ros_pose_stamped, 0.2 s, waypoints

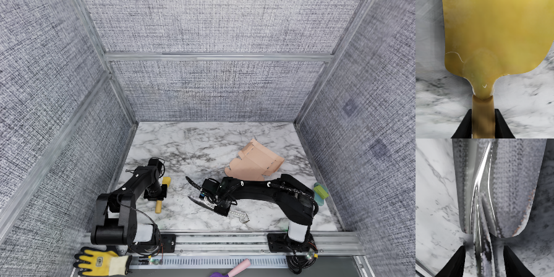R 143 -10 13, 0 -1 -100, 94 -35 1, 45. L 190 302 24, -5 0 -100, 6 -100 -1, 24. Camera -126 64 882, 63 -1 -77, -1 -100 0
right_pose: {position: {x: 0.1434, y: -0.0105, z: 0.0126}, orientation: {x: 0.822, y: 0.569, z: -0.001, w: 0.005}}
right_gripper: {position: 0.0452}
left_pose: {position: {x: 0.1902, y: 0.3023, z: 0.0239}, orientation: {x: -0.999, y: -0.032, z: 0.023, w: 0.003}}
left_gripper: {position: 0.0244}

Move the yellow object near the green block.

right_pose: {position: {x: 0.1434, y: -0.0104, z: 0.0127}, orientation: {x: 0.822, y: 0.569, z: -0.001, w: 0.004}}
right_gripper: {position: 0.0447}
left_pose: {position: {x: 0.2000, y: 0.2993, z: 0.0168}, orientation: {x: -0.999, y: -0.037, z: 0.006, w: -0.002}}
left_gripper: {position: 0.0000}
